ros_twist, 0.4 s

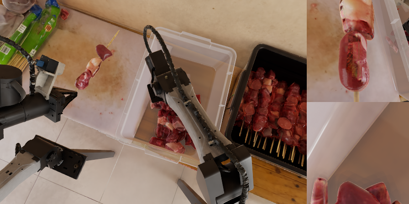R 358 43 40, 16 11 -98, 62 -79 1, 46. L 206 256 220, 61 -28 -74, -13 -96 26, 3. Camera 148 -7 742, 23 9 -97, 38 -93 0

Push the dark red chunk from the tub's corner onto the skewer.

right_twist: {linear: {x: -0.001, y: 0.001, z: 0.003}, angular: {x: 0.01, y: 0.01, z: 0.00}}
right_gripper: {position: 0.036}
left_twist: {linear: {x: 0.000, y: 0.000, z: 0.000}, angular: {x: 0.00, y: 0.00, z: 0.00}}
left_gripper: {position: 0.000}
